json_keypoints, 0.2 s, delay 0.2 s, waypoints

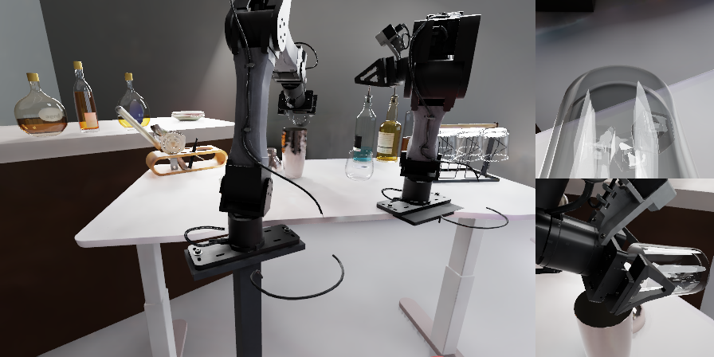R 193 -210 307, 85 49 -21, 50 -87 -1, 91. L 396 -130 206, 65 -57 -51, -66 -75 0, 74. Camera -427 393 276, 86 -42 -30, -44 -90 0
{"right": {"points": [91.2, -269.1, 332.7, 164.8, -161.9, 307.9, 220.6, -258.4, 307.1]}, "left": {"points": [319.0, -61.7, 267.2, 365.3, -165.2, 205.7, 427.5, -94.3, 205.7]}}

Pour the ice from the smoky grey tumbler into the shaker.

{"right": {"points": [90.9, -269.3, 332.7, 164.3, -161.9, 308.0, 220.4, -258.8, 307.0]}, "left": {"points": [316.7, -59.3, 306.9, 383.1, -154.3, 265.7, 418.8, -114.1, 265.7]}}
